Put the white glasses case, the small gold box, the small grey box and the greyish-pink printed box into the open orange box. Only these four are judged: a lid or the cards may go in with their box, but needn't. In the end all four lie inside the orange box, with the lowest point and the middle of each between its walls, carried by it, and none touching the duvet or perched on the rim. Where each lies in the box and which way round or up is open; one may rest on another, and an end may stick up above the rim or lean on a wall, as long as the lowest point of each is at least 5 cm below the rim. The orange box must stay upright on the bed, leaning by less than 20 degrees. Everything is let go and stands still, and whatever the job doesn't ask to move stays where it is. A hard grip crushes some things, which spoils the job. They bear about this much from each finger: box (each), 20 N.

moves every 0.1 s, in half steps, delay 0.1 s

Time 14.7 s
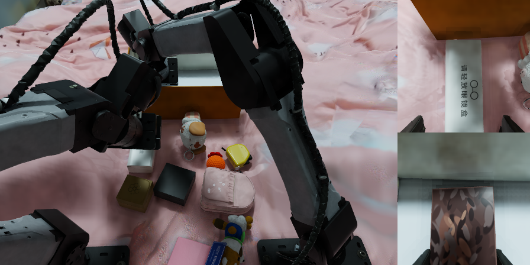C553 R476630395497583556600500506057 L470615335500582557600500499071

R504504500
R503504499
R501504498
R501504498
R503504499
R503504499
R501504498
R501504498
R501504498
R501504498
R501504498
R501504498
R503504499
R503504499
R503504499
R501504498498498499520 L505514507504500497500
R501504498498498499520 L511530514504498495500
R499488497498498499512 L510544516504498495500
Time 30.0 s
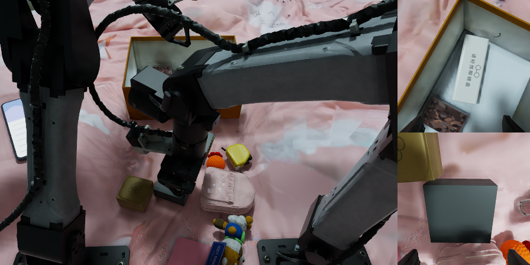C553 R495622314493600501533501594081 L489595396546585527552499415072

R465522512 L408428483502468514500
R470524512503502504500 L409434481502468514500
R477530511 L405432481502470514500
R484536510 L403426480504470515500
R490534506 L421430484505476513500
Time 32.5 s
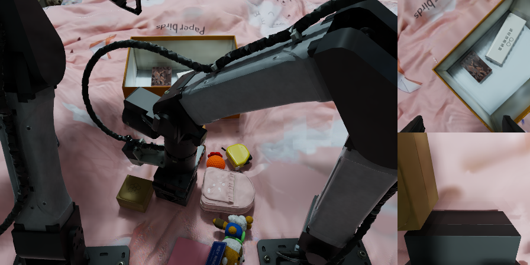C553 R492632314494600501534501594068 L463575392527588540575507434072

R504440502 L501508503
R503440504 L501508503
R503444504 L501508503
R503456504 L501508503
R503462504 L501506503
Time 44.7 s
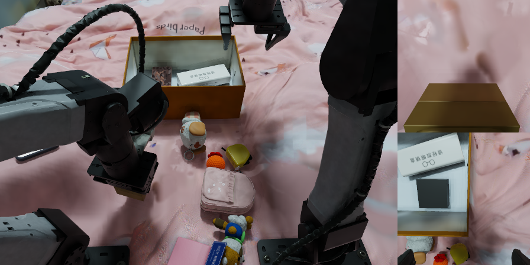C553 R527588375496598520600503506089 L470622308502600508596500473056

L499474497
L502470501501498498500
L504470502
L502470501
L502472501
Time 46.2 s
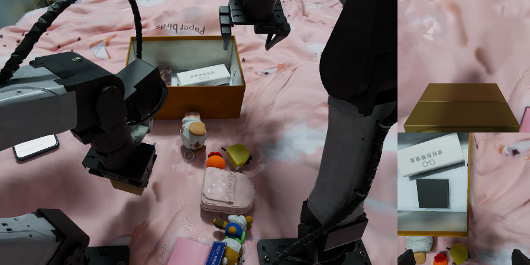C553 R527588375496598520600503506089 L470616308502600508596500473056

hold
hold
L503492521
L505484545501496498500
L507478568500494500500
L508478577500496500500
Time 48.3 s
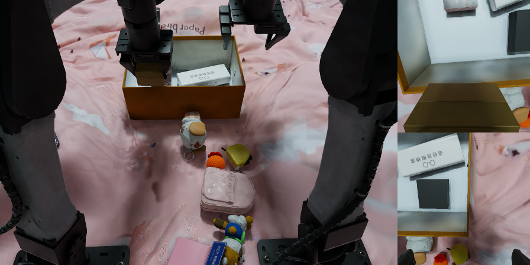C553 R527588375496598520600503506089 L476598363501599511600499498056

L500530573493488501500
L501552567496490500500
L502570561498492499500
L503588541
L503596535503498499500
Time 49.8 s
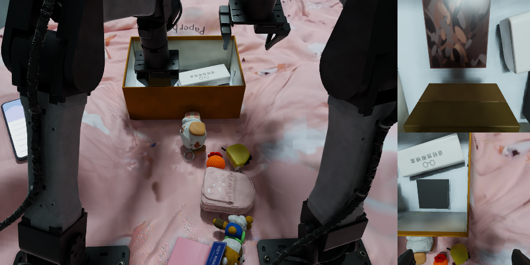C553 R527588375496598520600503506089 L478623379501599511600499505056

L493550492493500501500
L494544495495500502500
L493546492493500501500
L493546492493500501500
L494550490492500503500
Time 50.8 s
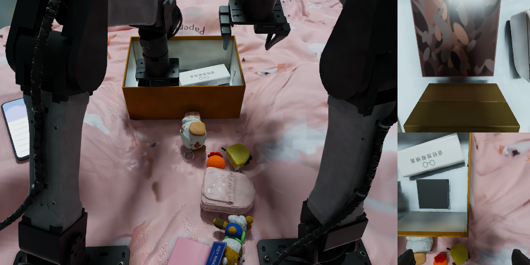C553 R527588375496598520600503506089 L478628379500599510600499505056

L494534490493500501500
L494532490493500501500
L493528492493500501500
L494518495
L498506499
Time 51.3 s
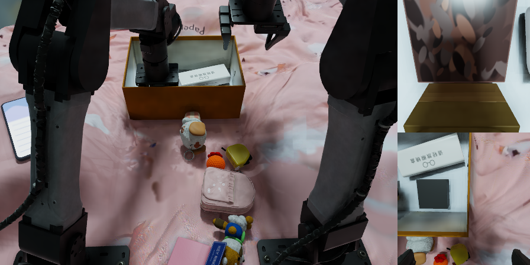C553 R527588375496598520600503506089 L477632378499600507600500505056

hold
hold
hold
hold
L501498498500500500522
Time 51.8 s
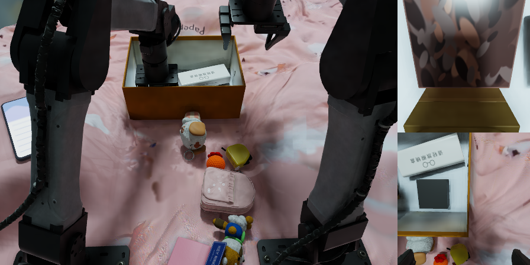C553 R527588375496598520600503506089 L477633378500600508600500505056

L501498498500500500522
L499488497499500502513
L500476496
L500450496
L501424498
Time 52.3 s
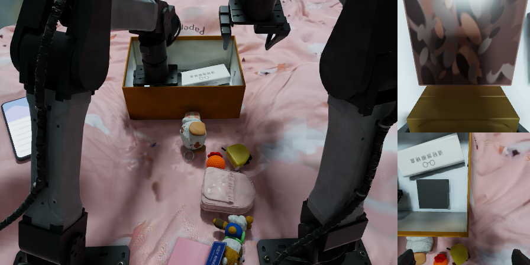C553 R527588375496598520600503506089 L476632378499600507600500505077

L504388502
L501364498
L498344486508500497500
L495336473511500496500
L486344442515500496500
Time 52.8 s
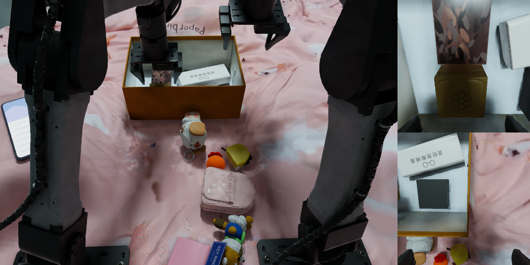C553 R527588375496598520600503506089 L477616379500600509600500505077

L479356423518500495500
L473380407515500496500
L475404404513500495500
L481432420510500498500
L484448432507500499500
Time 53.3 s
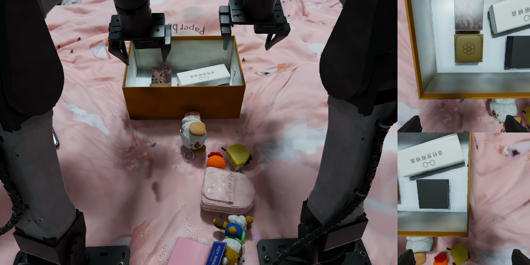C553 R527588375496598520600503506089 L473592366503598518600496505077

L490464460
L495478478
L499484488
L500488491
L499486493
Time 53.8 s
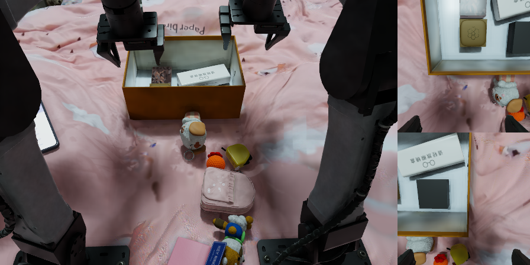C553 R527588375496598520600503506089 L471588360503598519600496505077

L499486493
L499486493
L498488495
L499494497
hold
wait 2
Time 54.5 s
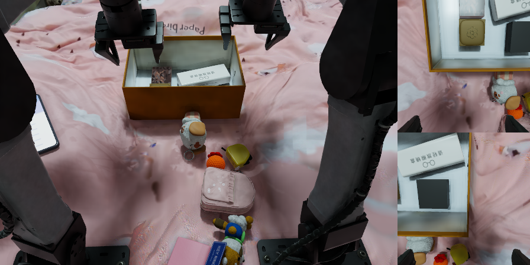C553 R527588375496598520600503506089 L471587359504598521600495505077

hold
hold
hold
hold
hold
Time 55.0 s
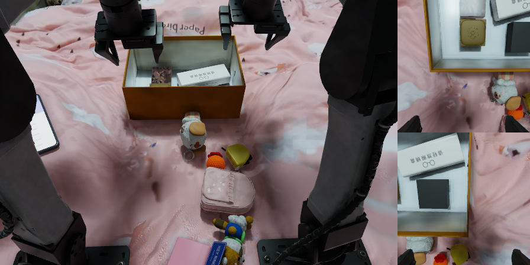C553 R527588375496598520600503506089 L471587359503598521600496505077

hold
hold
hold
hold
hold
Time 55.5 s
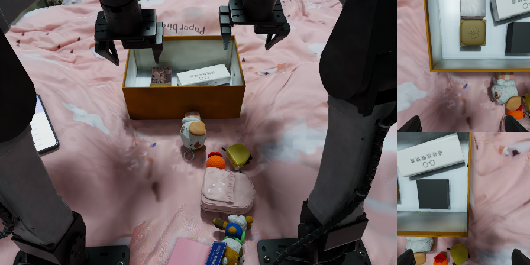C553 R527588375496598520600503506089 L471587359503598521600496505077

done
